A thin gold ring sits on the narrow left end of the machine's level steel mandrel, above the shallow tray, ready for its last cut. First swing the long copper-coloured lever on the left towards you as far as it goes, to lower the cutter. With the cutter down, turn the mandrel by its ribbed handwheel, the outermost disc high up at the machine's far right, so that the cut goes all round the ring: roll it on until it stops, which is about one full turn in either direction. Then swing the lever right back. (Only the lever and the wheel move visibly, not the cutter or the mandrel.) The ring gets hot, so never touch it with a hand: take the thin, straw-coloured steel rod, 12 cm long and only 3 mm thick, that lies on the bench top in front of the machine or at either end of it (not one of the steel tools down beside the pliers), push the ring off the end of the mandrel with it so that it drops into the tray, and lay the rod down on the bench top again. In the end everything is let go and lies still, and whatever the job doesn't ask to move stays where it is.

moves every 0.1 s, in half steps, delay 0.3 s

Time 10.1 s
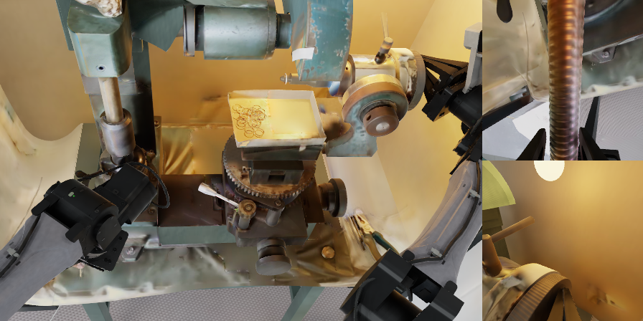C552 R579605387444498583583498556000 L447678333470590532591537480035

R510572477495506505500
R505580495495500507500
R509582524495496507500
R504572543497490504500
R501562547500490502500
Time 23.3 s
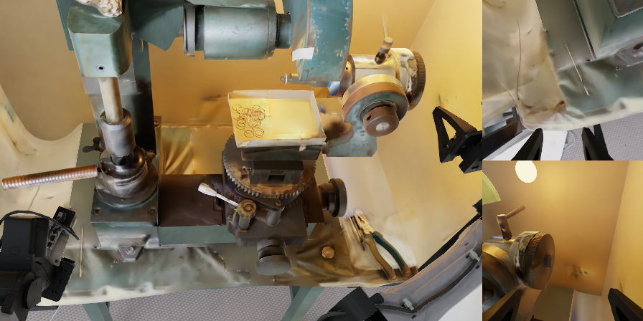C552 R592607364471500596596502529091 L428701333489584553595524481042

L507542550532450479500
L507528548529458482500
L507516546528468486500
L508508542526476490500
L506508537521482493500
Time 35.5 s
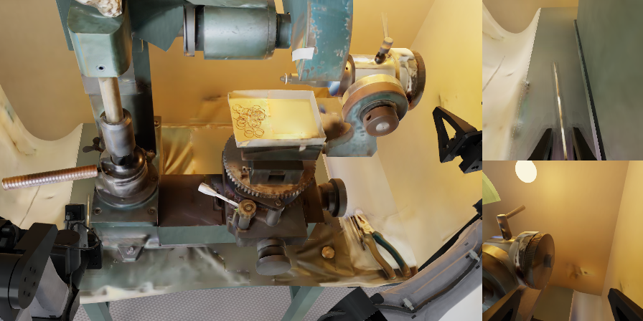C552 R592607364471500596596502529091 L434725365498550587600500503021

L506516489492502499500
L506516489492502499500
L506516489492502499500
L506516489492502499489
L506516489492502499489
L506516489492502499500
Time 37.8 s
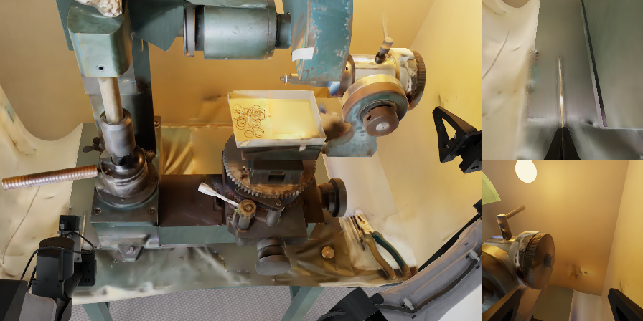C552 R592607364471500596596502529091 L432725353496563577600502504001

L505434547531500499500
L505434547531500499500
L505434547531500499500
L503434547531500499500
L501436545529500498500
L500442538527500498500
L501448533524500500500
L501450531524500500500
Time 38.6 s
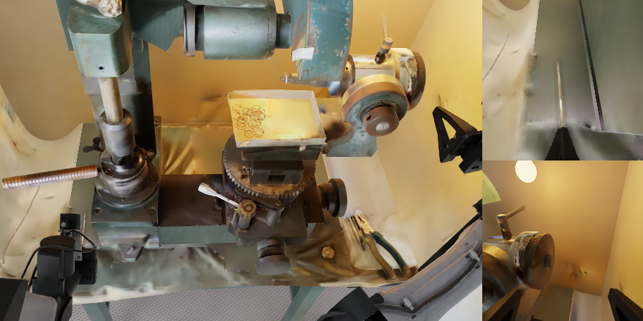C552 R592607364471500596596502529091 L433724354497562578600501503000

L501450531522500499500
L499450530522500499500
L499450530522500499500
L499452530522500499500
L502452529522500499500
L502452529522500499500
L500452528522500499500
L500452528522500499500
L500452528522500499500
L502452529522500499500
L502452529522500499500
L500458526520500499500
L500462524518500499500
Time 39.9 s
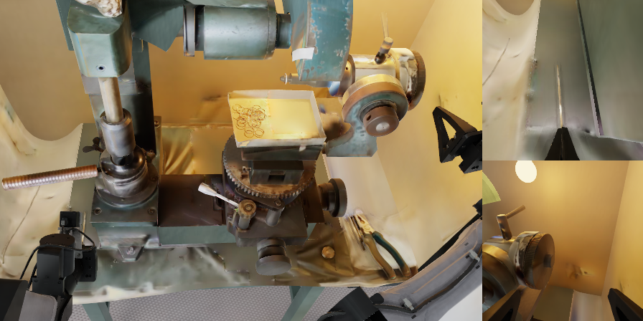C552 R592607364471500596596502529091 L433723355497561579600501503000

L500464524516500498500
L501466522516500500500
L501466522516500500500
L501466520516500500500
L499466522516500498500
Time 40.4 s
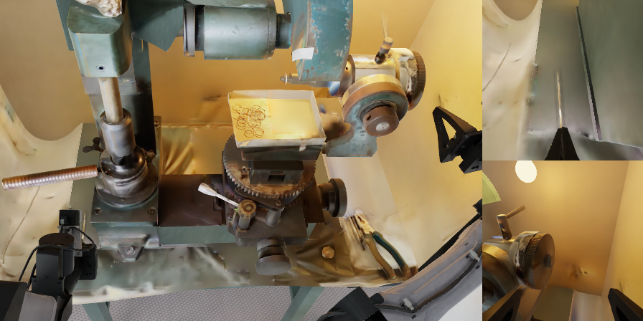C552 R592607364471500596596502529091 L433721356497559581600501503000

L499466522516500500500
L501466520516500500500
L503466521516500500500
L501466520516500500500
L499466520516500500500
L499468520516500500500
L499466520516500500500
L499468520516500500500
L499468520514500500500
L499468520514500500500
L501474508510496498514
L502480500507494497514
L501484492503492496511
L498494488498492498500
L493502483496490499515
L487508480494488501515
L485508478493486503508
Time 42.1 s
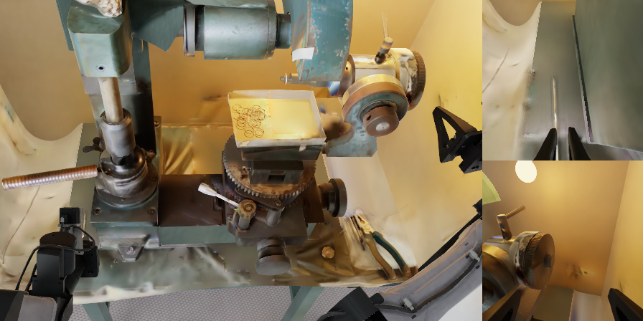C552 R592607364471500596596502529091 L435719357499557582600498503014

L484510475491484503500
L483508479493486503500
L480510485493488503500
L479510491495490503500
L483506493497490504500
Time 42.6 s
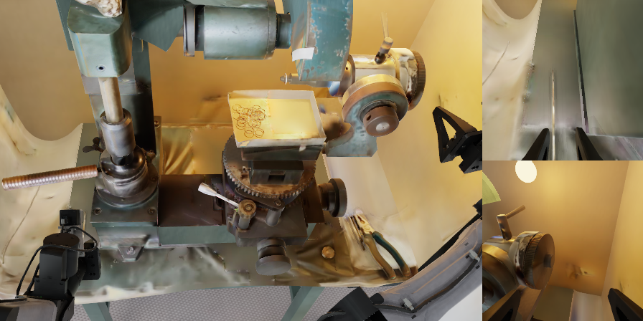C552 R592607364471500596596502529091 L435719354497560580600497506029

L484502496499492504500
L484502496501492504500
L484500498501492504500
L486500498501492504500
L484500498501492504500
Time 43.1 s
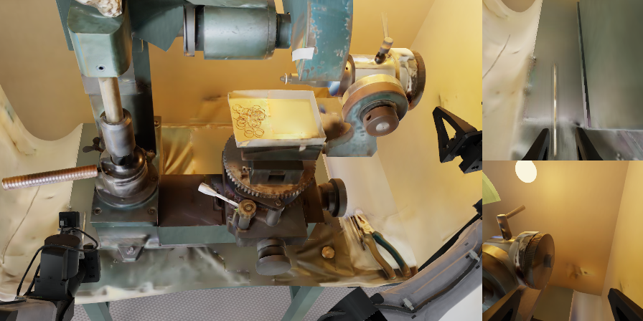C552 R592607364471500596596502529091 L435721353496562579600497507029

L484500498501492504500
L484500498501492504500
L486500498501492504500
L486500498501492504500
L486500498501492504500
L484500498501492504500
L484500498501494504500
L484508502497494504500
L483518504492494501500
L481524505490494500500
L483520507492494501500
L487512506494496501500
L493512505
L493514505494498501500
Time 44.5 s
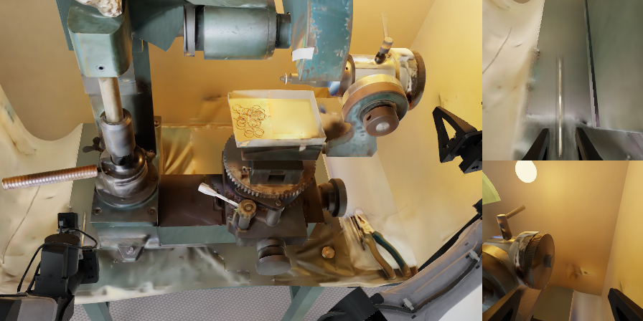C552 R592607364471500596596502529091 L433724353494565576599497510029

L493514505
L495508503
L496512497496498501500
L497512495
L497512495
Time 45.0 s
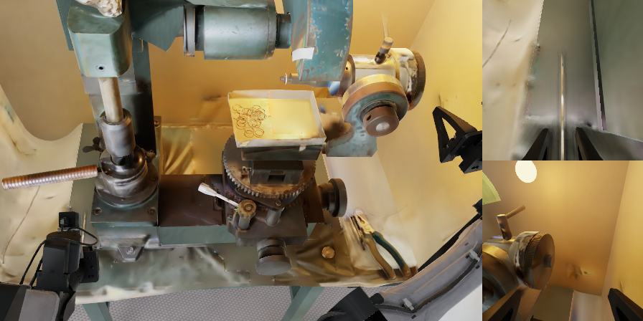C552 R592607364471500596596502529091 L433726353494568573599498511029

L495512495
L495512495
L495512495
L495512495
L495512495
L495512495
L495512495
L495512495
L495512495
L495512495
L493512495
L497520493492498501500
L501528492488500500500
L502528490488500500492
L498528484488500500492
L499528480488500500495
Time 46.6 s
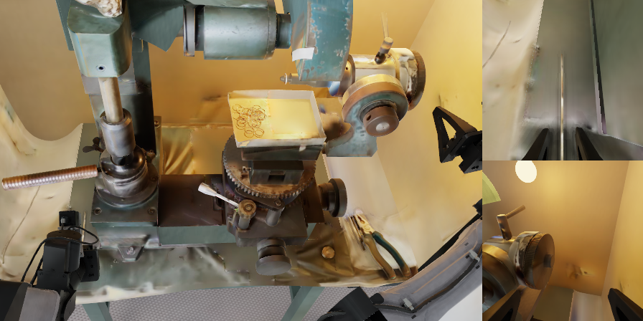C552 R592607364471500596596502529091 L433726354493567574599498511029

L501528478488502500500
L501528478488502500500
L499528478488502500500
L499528478488502500479
L501528478488502500479
L504528476486502500494
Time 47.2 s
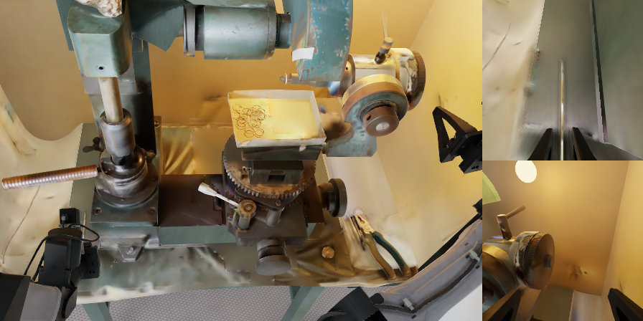C552 R592607364471500596596502529091 L433726355493567574599498511021

L504526476486502500500
L502528476486502500500
L502526476486502500500
L501500480498502500499
L503472482509502497499
L503460480514502498499
L502454484518502499499
L502462486516502498499
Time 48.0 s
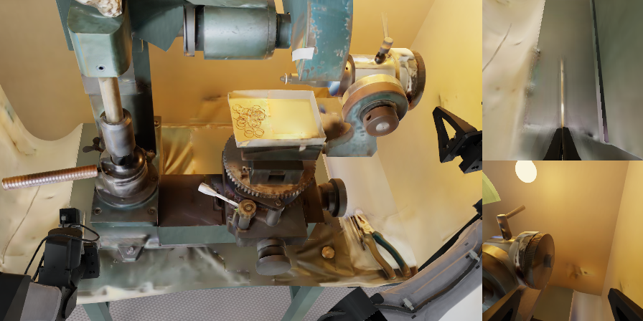C552 R592607364471500596596502529091 L433725355493567574599498511002

L500472484514502498499
L502490486506502499499
L502504490500502500499
L501510494
L501510494
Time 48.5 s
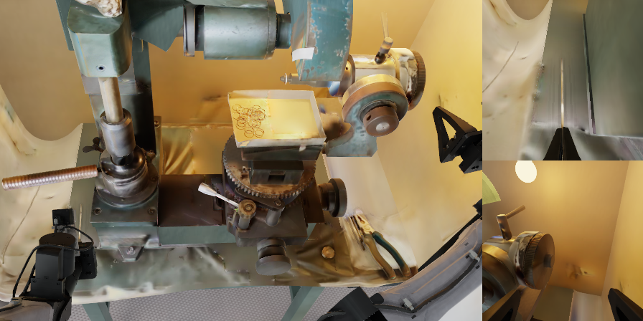C552 R592607364471500596596502529091 L433717354494558581599496511002

L501508494
L503504496
L501504496
L501504496
L501502496
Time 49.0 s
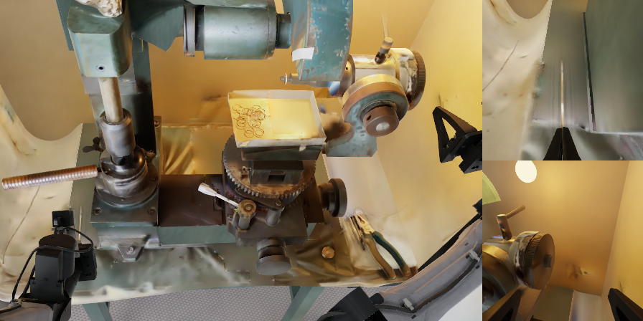C552 R592607364471500596596502529091 L433718353494559580599496511002

L503502496
L503502496
L503502496
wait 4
L501488492501498504499
L504472488503492507499
L503450478508486511499
L495436469510478516499
L485436455509472518499
L476440444507468519499
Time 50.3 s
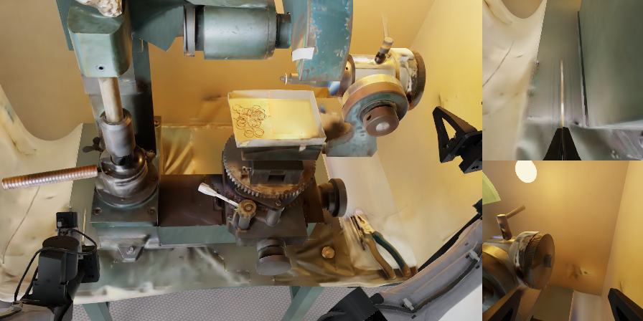C552 R592607364471500596596502529091 L436716352496558581600496508002

L473444435509466520499
L472442431511468520499
L472440431515472519499
L472438433517474519499
L481438440520480515499
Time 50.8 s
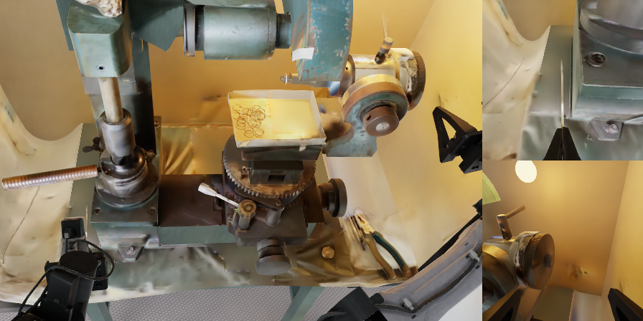C552 R592607364471500596596502529091 L441703344489548587599501512002

L488434446521484511499
L500422458521492505499
L515404466523498497499
L525384482522496491499
L531374493518496487499
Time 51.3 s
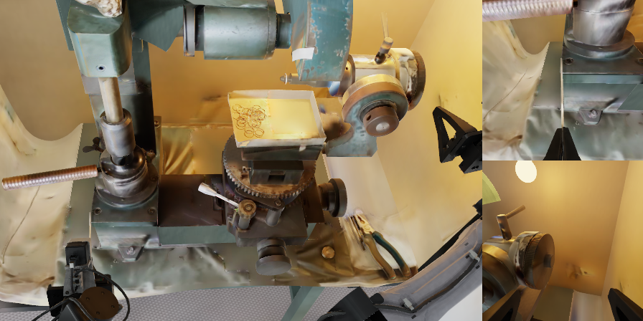C552 R592607364471500596596502529091 L447693333490537592599503509002

L536372505512492488499
L539374512510492487499
L548374519508494485499
L555378525506496485499
L564382530504498484499
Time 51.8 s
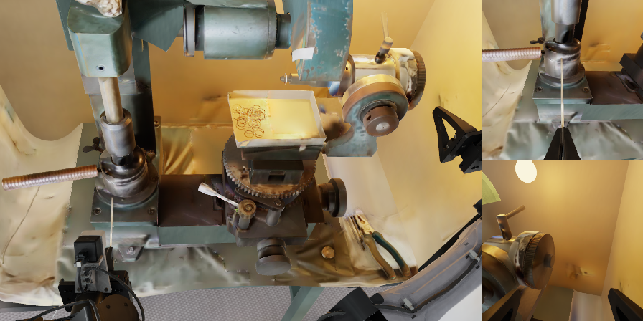C552 R592607364471500596596502529091 L460672330501529596600492501002

L574388531505502483499
L584396535503504480499
L589400538503506478499
L583410539503506480499
L573420537505504481499
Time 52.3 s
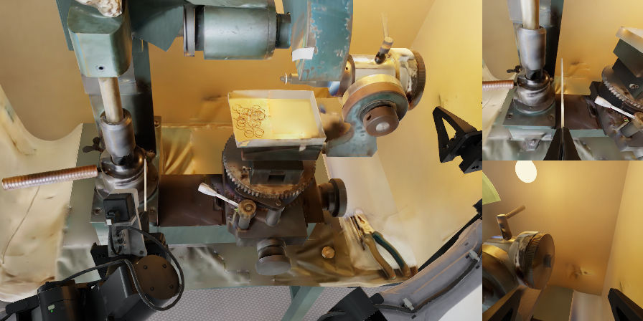C552 R592607364471500596596502529091 L476650336506527596599483499002

L566432534505504483499
L541450524504502488499
L542450527504504488499
L548448532504504488499
L565442538504504486499
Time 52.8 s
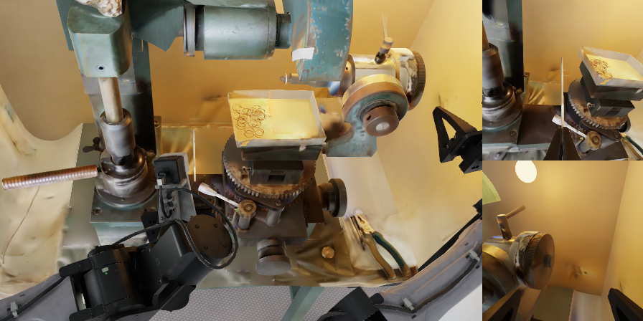C552 R592607364471500596596502529091 L494639342513527595597475494002

L546454529503504490499
L546458529505504491499
L550456532505504491499
L569450541506506489499
L550458532505504491499
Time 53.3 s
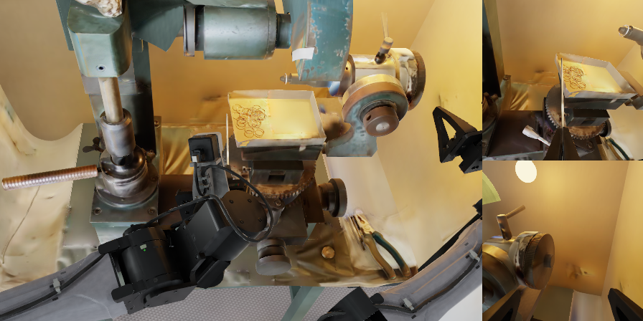C552 R592607364471500596596502529091 L506634347518527595595470490002

L548464534505504491499
L544464533505504491499
L551460538508504489499
L542468533507504493499
L532470529507504493499
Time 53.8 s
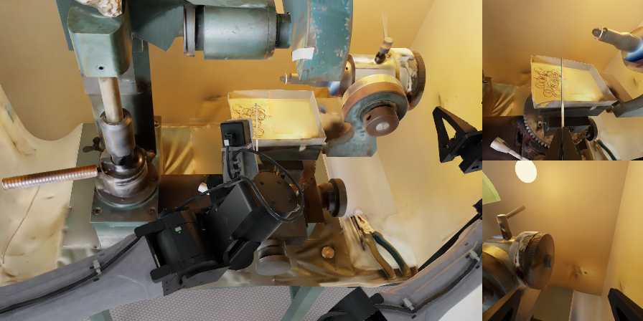C552 R592607364471500596596502529091 L518631352523526594593467486002

L524468528507502493499
L518466529507502493499
L516468527505500493499
L513472524505500495499
L513472522505500495499
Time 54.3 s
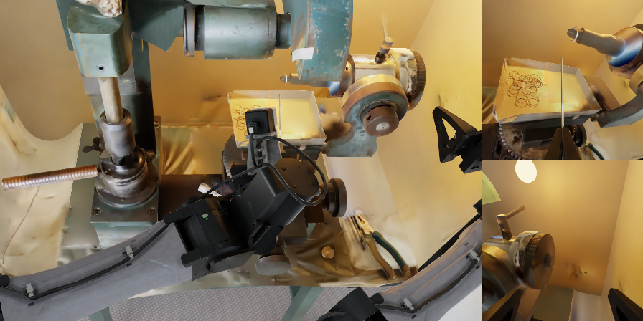C552 R592607364471500596596502529091 L526630357527524593592464483002

L507476519505500497499
L502476516505500497499
L496476514507498497499
L494476511507498497499
L494476511507498497499
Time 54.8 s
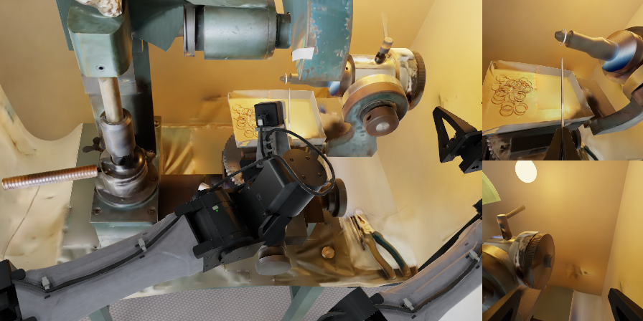C552 R592607364471500596596502529091 L530629359529524593591463481002

L492484511504498501499
L490492511501498504499
L491492509
L491492509
L490492511
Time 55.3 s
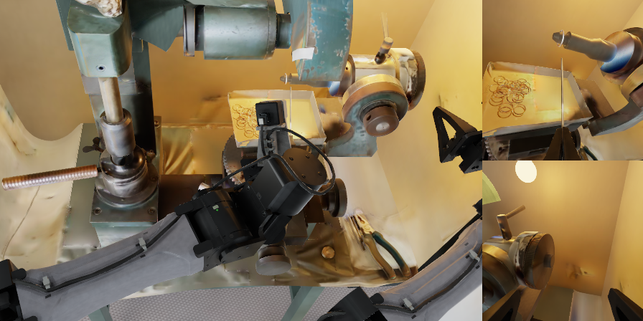C552 R592607364471500596596502529091 L530629359529523593591463481002

L490492511
L490492511
L490492511
L488492510
L491490509
L495492503
L498494502
L498496502
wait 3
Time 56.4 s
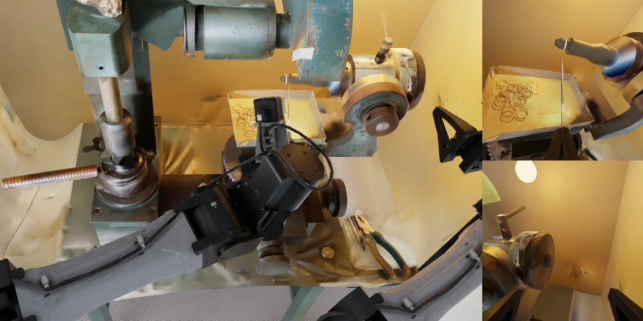C552 R592607364471500596596502529091 L529628360529523593591463481002

hold
hold
hold
hold
hold
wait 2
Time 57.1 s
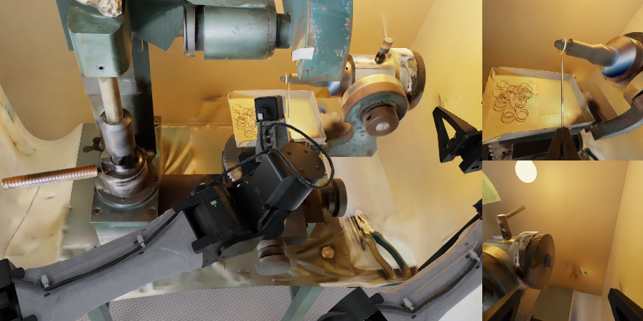C552 R592607364471500596596502529091 L529628360528523593591464481002

L496490501503496494499
L493480505507492491499
L495472505508492487499
L497466508511492483499
L497462508511492481499
L499462508511492481499
L497468506510494485499
L497474506508494487499
L495478503508494489499
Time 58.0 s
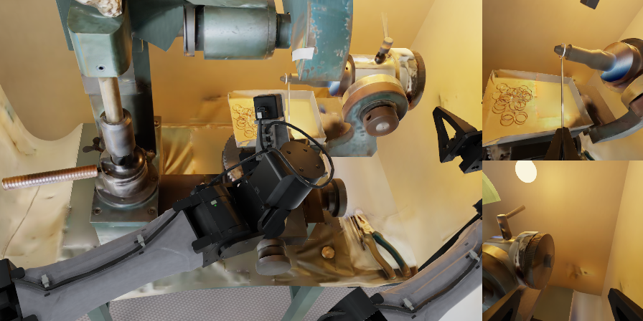C552 R592607364471500596596502529091 L529626361528521594591462481002

L495482503505494491499
L495482503505494491499
L495484503505494491499
L495484503505494491499
L495484503505494491499
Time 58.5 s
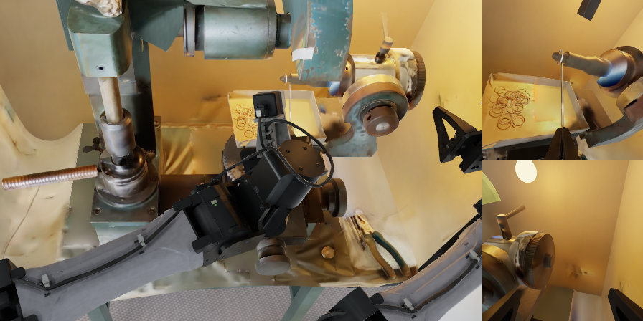C552 R592607364471500596596502529091 L529625361528519594590461481002

L495482503505494491499
L495482503505494491499
L495486503505496493499
L496488501503496492499
L496488501503496494499
L496490501503496494499
L496490501503496494499
L498490502503496494499
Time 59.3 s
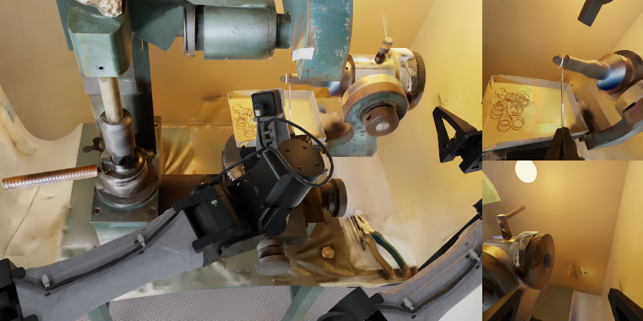C552 R592607364471500596596502529091 L529624361528518594590460482002

L498490502503496494499
L498490502503496494499
L498490502503496494499
L498490502503498494499
L498490500503498494499
L498492500
L498494500
L498496500
hold
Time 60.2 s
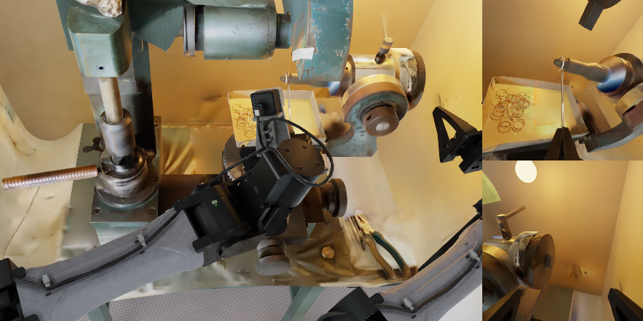C552 R592607364471500596596502529091 L529623362527517595589459482002

hold
hold
hold
hold
hold
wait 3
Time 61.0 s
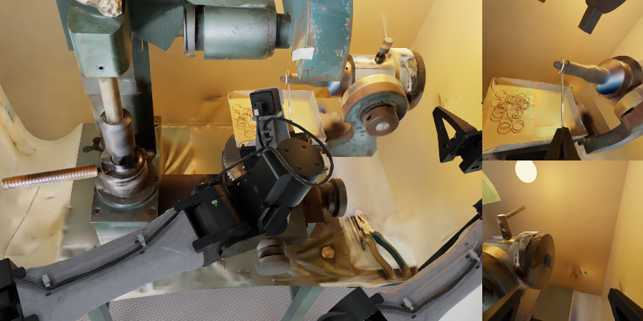C552 R592607364471500596596502529091 L529622362526516595589458482002

hold
L498500500
L498498500500498498499
L494498501
L492498501502494500499
L488498502502492500499
L486498502502490500499
L486500502502490500499
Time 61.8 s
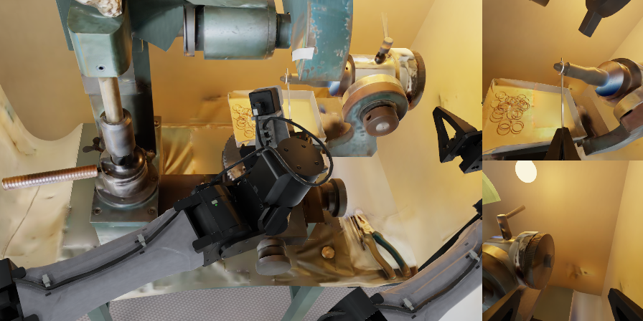C552 R592607364471500596596502529091 L529622362526515595589457483002

L486500502502490502499
L486500502502492502499
L488502502500492502499
L486502502500492502499
L486502502500490502499
